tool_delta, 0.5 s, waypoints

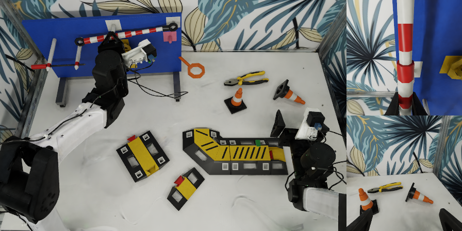R 342 701 374, 8 8 99, 100 2 -8, 91. L -188 564 559, -17 1 98, 1 100 -1, 16. Camera 861, -2 88 48, 100 2 0

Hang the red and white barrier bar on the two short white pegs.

R500500500 L505511516498501501485
